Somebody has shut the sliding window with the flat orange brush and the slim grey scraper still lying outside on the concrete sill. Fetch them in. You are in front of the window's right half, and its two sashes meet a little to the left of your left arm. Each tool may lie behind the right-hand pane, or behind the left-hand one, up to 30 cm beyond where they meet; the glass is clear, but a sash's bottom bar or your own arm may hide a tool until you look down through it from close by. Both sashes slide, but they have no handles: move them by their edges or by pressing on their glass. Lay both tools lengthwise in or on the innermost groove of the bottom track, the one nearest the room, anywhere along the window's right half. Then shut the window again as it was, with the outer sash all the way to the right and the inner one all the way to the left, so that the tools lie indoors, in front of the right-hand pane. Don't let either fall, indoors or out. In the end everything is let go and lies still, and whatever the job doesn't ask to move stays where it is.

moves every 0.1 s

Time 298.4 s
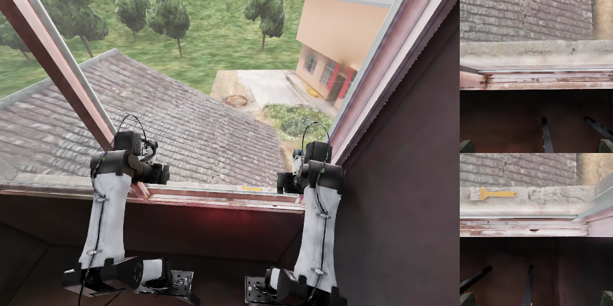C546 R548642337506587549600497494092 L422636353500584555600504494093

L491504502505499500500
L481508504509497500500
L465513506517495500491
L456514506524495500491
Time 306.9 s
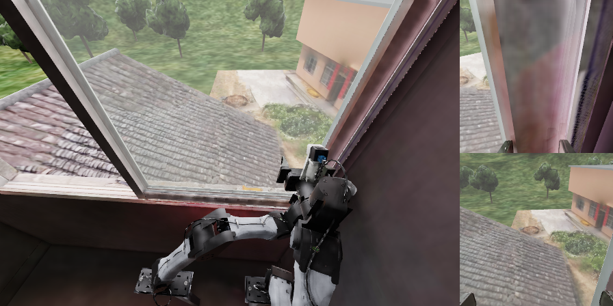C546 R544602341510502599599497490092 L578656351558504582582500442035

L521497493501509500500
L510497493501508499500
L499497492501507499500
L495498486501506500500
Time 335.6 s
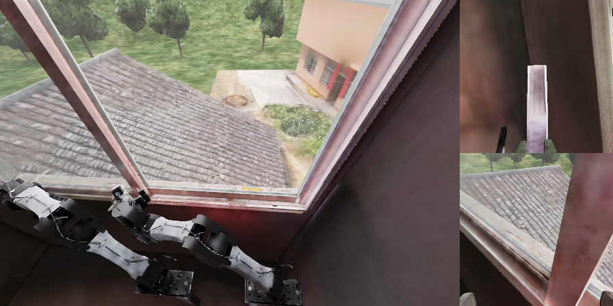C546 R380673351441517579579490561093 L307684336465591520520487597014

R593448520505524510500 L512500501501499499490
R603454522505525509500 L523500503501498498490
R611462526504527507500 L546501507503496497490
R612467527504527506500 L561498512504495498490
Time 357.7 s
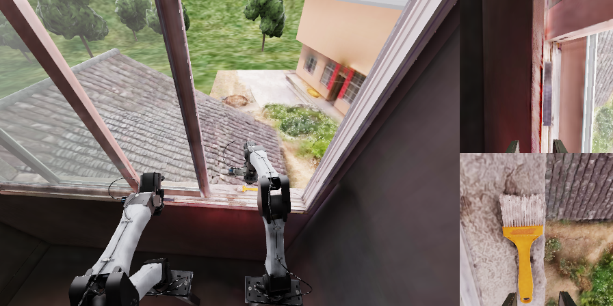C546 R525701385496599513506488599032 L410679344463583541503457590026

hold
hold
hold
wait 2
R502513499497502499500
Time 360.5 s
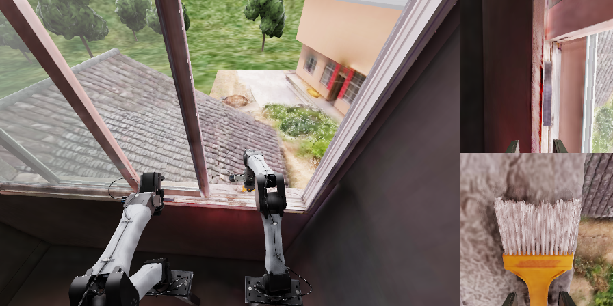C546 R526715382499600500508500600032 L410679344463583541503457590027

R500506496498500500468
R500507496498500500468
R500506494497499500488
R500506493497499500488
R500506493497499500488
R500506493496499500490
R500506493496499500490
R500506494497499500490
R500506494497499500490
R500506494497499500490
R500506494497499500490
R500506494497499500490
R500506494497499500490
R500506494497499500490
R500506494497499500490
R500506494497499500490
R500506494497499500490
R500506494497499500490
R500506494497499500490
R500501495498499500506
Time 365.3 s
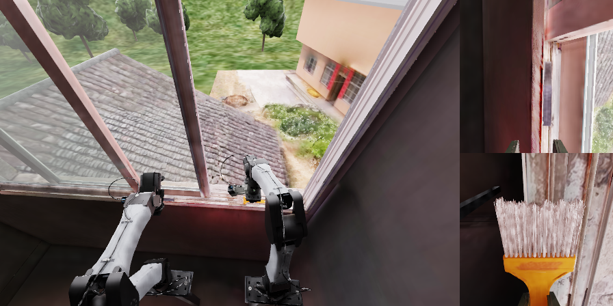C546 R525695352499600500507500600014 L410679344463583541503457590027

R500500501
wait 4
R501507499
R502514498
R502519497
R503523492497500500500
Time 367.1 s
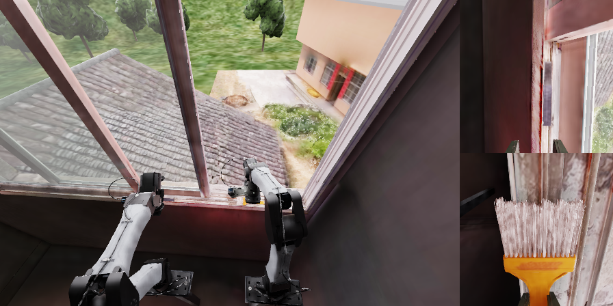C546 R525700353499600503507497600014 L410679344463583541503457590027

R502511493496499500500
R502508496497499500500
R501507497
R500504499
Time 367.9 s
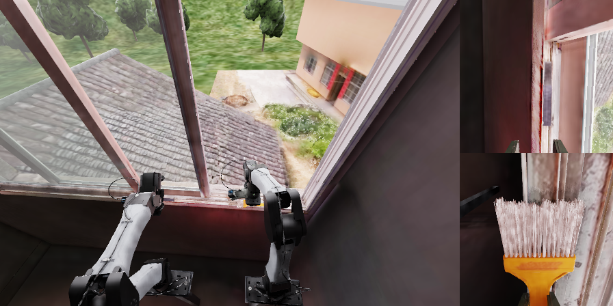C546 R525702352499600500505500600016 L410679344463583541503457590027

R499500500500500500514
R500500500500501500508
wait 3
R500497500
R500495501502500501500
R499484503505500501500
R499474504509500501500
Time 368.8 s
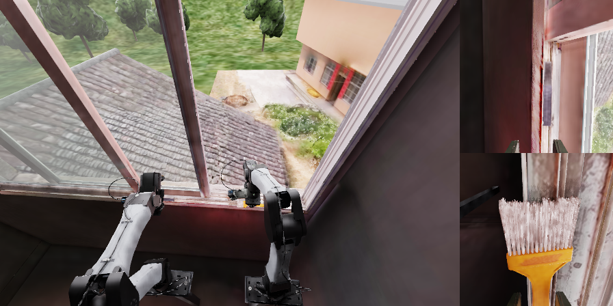C546 R525702352499600500505500600026 L410679344463583541503457590027

R499457505515500502500 L507497502503505505511
R499442506520500503500 L514494505505510509511
R504437502522506508500 L526489508510518518528
R508441496522512512500 L532490507511524526523
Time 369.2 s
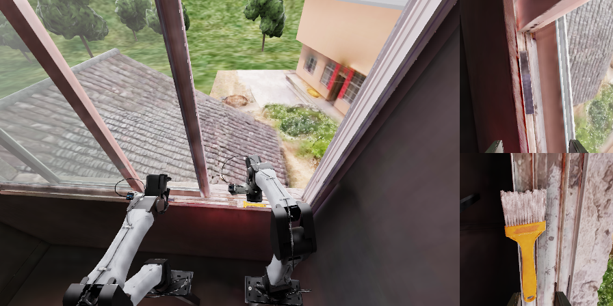C546 R524690353496599516506485599026 L415675348462577552514449585050

R513438490523519518500 L534489506512526531522
R515434487524524523500 L531488506512526534513
R514428486526526526511 L530488506512525536506
R513427485526526528511 L530489506512525538500
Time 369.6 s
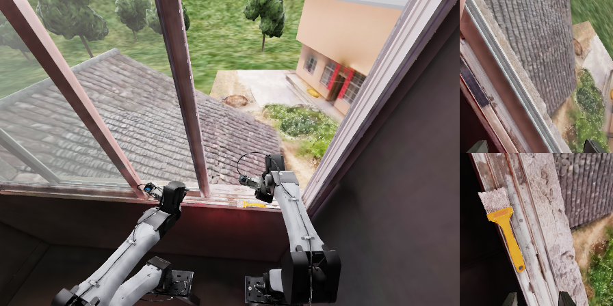C546 R530670351482586547536461585034 L431667355467548581557442558072

R512429484526525529521 L530490505511525539500
R512430484526525530516 L531492505511525541500
R511431483525525531522 L534493505511526542500
R511430482525525531516 L536496506510527543500
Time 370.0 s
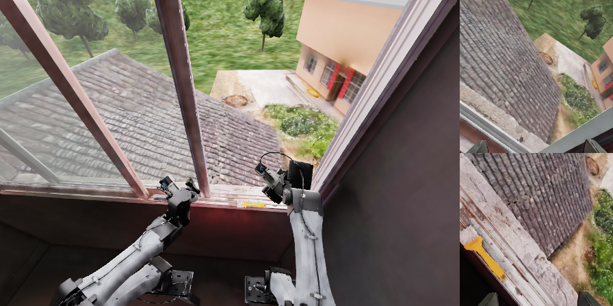C546 R535648349479561576568454557064 L443658360479519596585455527072

R511431481524524532523 L538499506509527543500
R512432480524524532515 L542502507508528543500
R513433480524524533516 L540506505506526537500
R515434479524524533510 L536508503504523531500
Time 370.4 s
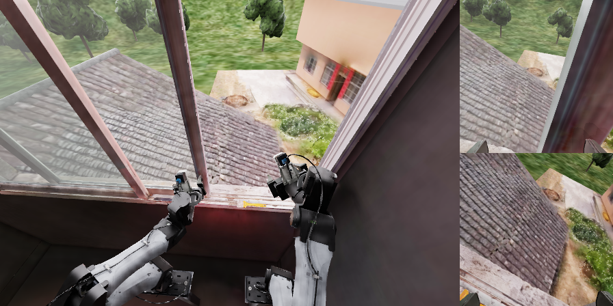C546 R538627346486534593588462528087 L452652363495503600598481505072

R516440480521523532505 L525511500501516522500
R517445481520523531500 L517512498500511514500
R517452483517521525500 L511511497499507508500
R516455484515519521500 L508511497498506506500
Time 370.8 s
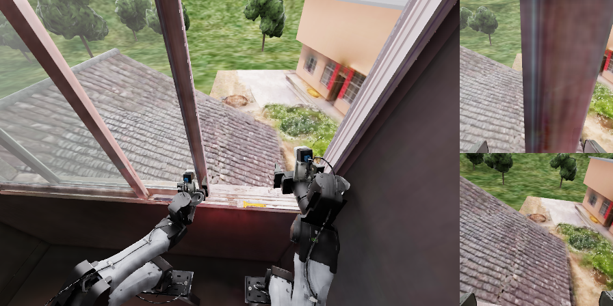C546 R541610344501511599599488501092 L457652364506501600600497494072

R511466486511513513500 L507512497498505504500
R507473487509509508500 L506511497498504504500
R504479488507506504500 L504510498498503503500
R501479488507504501500 L503505499
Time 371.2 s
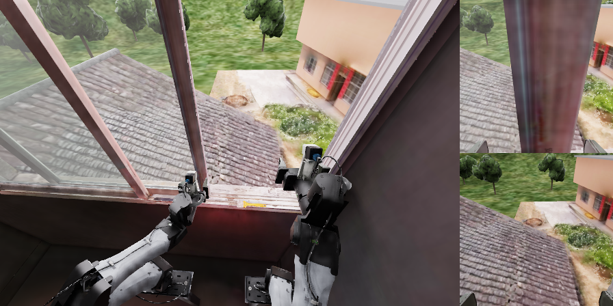C546 R543607344507508599600497493092 L458654364509502600600500491072

R500480489507503500500 L502503499
R499480489506503500500 L501502500
R499484491505502500500
R500489494503502500500
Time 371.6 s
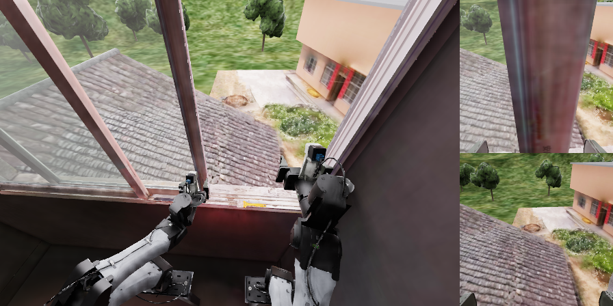C546 R543603342509503600600497491092 L459655364510503599600500490072

R500496497
hold
R500502501
R500502501
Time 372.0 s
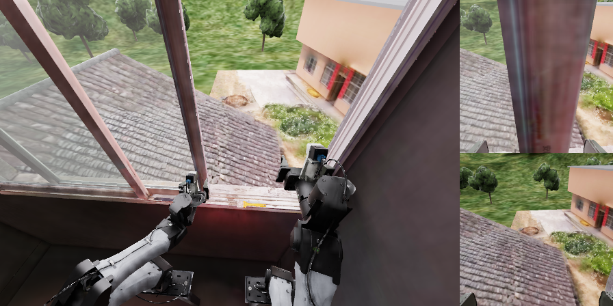C546 R543602341510502599599497490092 L459655364510503599600501490072

R500502501
R500502501
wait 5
L502500508
L504500515
L506497517
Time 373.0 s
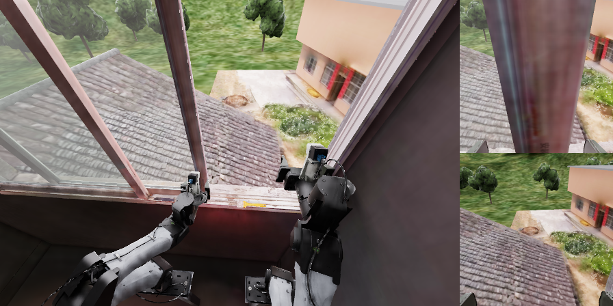C546 R543602341510502599599497490092 L459658365510506599599502490072

L506488517503500498500
L508480512505500497500
L510478508505500496500
L513479504505500497500
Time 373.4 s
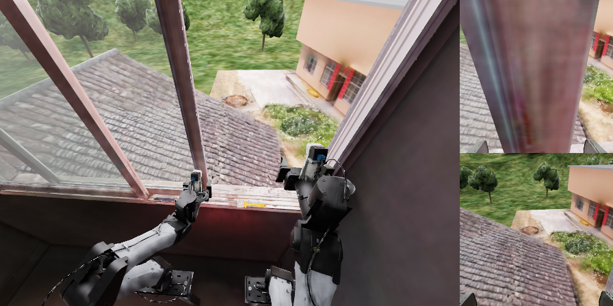C546 R543602341510502599599497490092 L461660368510508599599503489072

L516479503505500497500
L519479502505499497500
L520480502505498497500
L528479500505500496500
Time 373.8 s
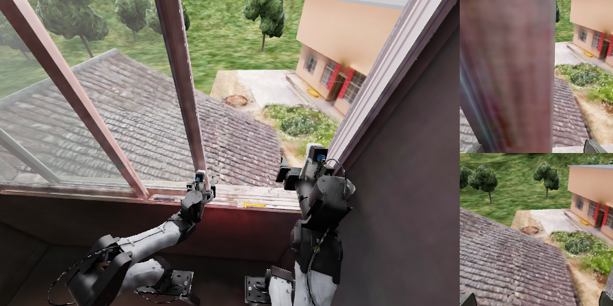C546 R543602341510502599599497490092 L464660368506507600600504494073

L538479497504504495500
L551479494504509495500
L563478492504513495500
L576478489504517494500
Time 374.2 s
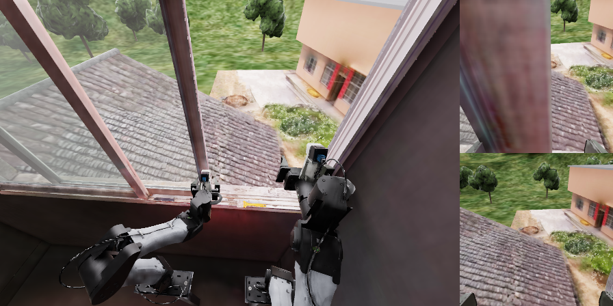C546 R543602341510502599599497490092 L467660368495506600600506505073

L586478487504521494500
L595478484504524493495
L601478483504526493495
L607478481503528493493
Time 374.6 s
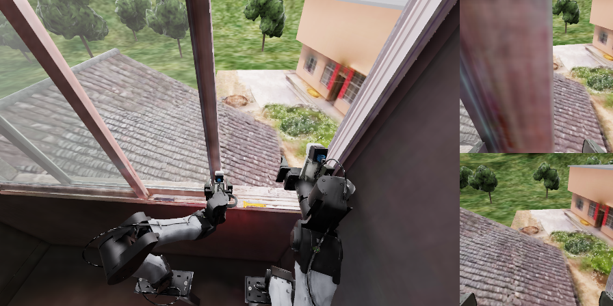C546 R543602341510502599599497490092 L479660367494505600600507505070

L611478480503529493495
L615478479502531493493
L618478478502533493494
L619478477501535492492
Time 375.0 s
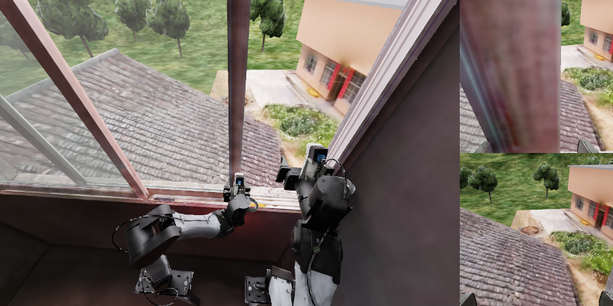C546 R543602341510502599599497490092 L502660365501504600600508498062

L619478477501535492494
L619478476501536492491
L618479476501537493493
L617480475500539493488
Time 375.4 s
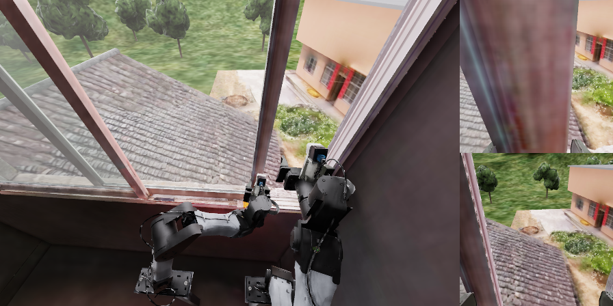C546 R543602341510502599599497490092 L522660364511504599599506489053

L615481474500540494491
L614481475500541494488
L613482478500543495488
L610482478500544496487
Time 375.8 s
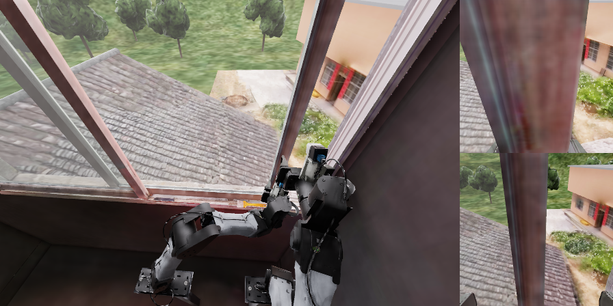C546 R543602341510502599599497490092 L543659363521504598598504479049

L610482477500546496490
L605483477500547496490
L600483478501546496488
L500500500500500500500
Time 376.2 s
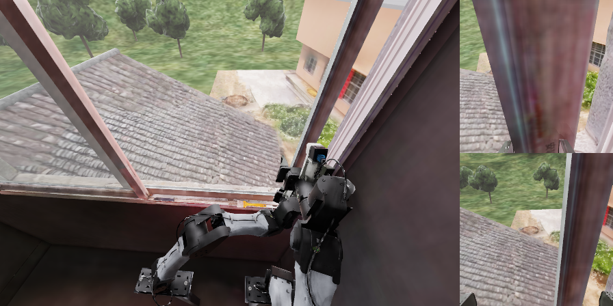C546 R543602341510502599599497490092 L558661361533506594594505466035

L500500500500500500500
L491500501
L502487502501500497500
L503468500502510492505
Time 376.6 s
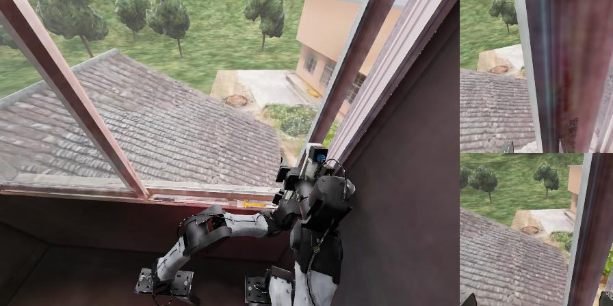C546 R543602341510502599599497490092 L558664360534508594593507465035

L504450497503521488505
L505452496503519489500
L507457495503514491500
L511473491502509495500
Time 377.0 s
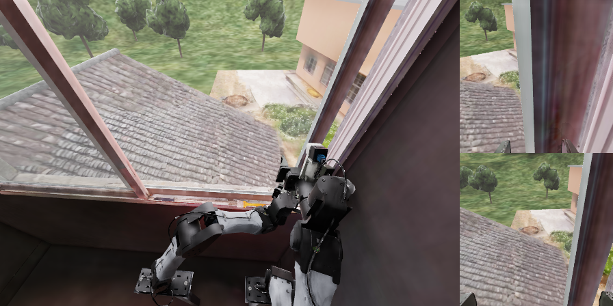C546 R543602341510502599599497490092 L560656360548503588588500452039

L514483490502507497500
L516483493502506497495
L520483494502506497495
L526483495502507497500
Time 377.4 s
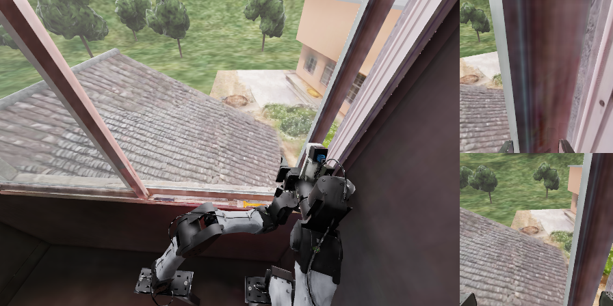C546 R543602341510502599599497490092 L563654359552502585586499448035

L530488494502508498500
L535491493502509499500
L544491490501513499500
L552491488501517498500
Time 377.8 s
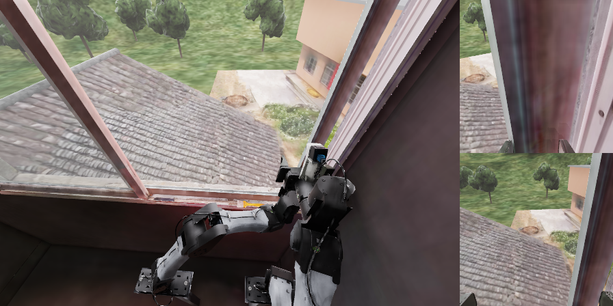C546 R543602341510502599599497490092 L567654360549503587587500451035

L557490490502519497500
L555490489502520497500
L551491488501521497500
L542491490501520497500
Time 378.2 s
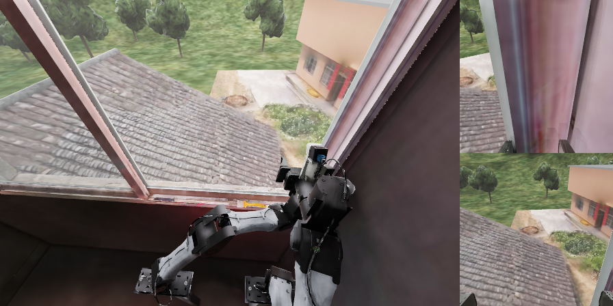C546 R543602341510502599599497490092 L578653359555503583583500445035

L534491493501517497500
L531491493501517497500
L530491493501518496500
L516491493501516496500
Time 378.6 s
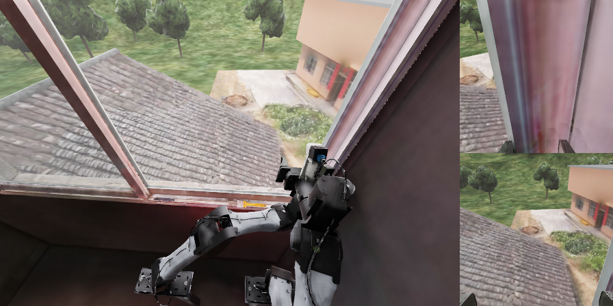C546 R543602341510502599599497490092 L579653359553504585585501447035

L501492493501513495500
L497493487501513496500
L494493482501510499500
L490482476501504497500
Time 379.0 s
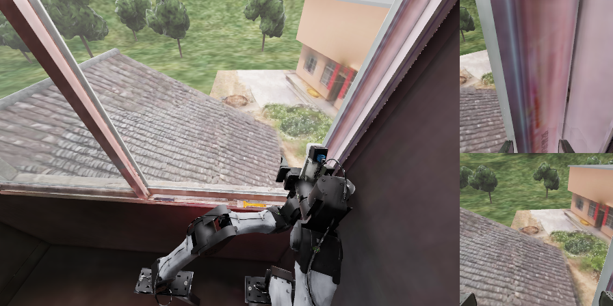C546 R543602341510502599599497490092 L578660357560505580580501440035

L486471473502501495500
L490466477502500494500
L493468487502500494500
L493474498502498495500
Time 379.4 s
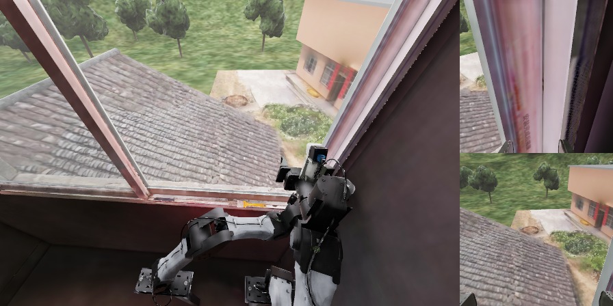C546 R543602341510502599599497490092 L577657349563504578578501437035

L493479501502498496500
L493479502502498496500
L494478502502498496500
L495479502502498496500
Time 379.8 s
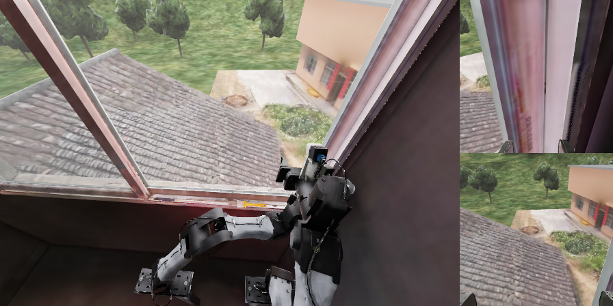C546 R543602341510502599599497490092 L576655349562503578578500438035

L496484501501498497500
L498492501
L500498501
hold
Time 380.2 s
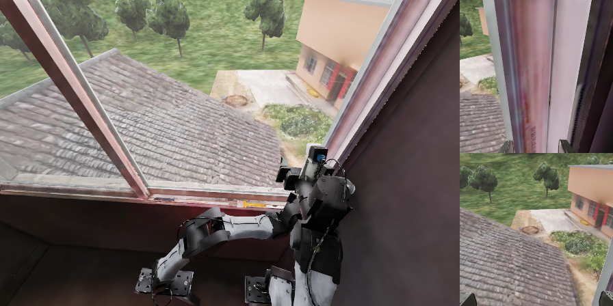C546 R543602341510502599599497490092 L575652350561501579579499439035

hold
L496500493500501500511
L491500487500501500511
L485500480500500500518
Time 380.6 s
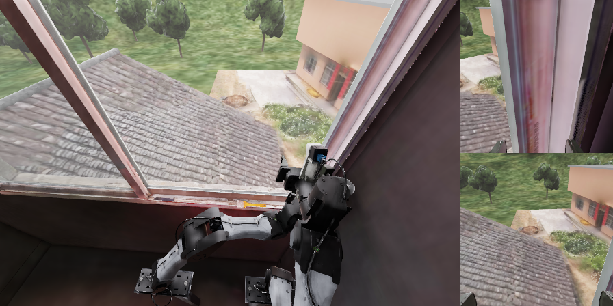C546 R543602341510502599599497490092 L573652349561501580580499439048

L483499475500500500513
L487501477500500500510
L490502483500500500505
L494504492
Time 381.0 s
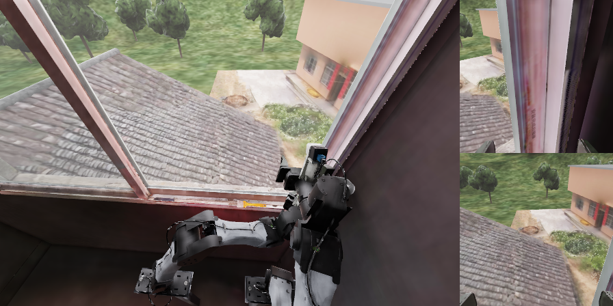C546 R543602341510502599599497490092 L569650342561500579579499439062

L496506496
L498505497
L499504496
L499503496
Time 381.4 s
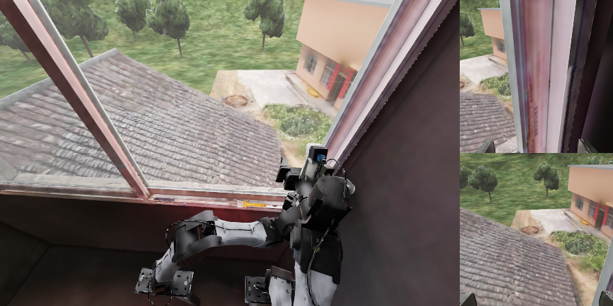C546 R543602341510502599599497490092 L568651342560500580580499440062

L500503496
L500502496
L500501498
hold
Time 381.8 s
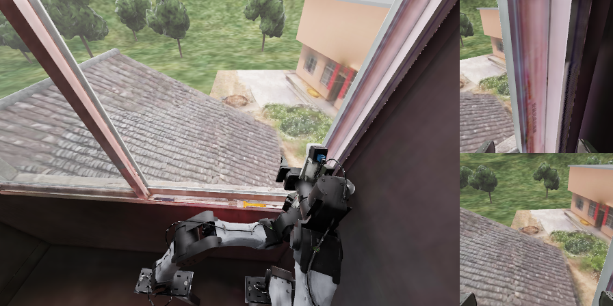C546 R543602341510502599599497490092 L568652341561501580580499439062

hold
hold
hold
hold
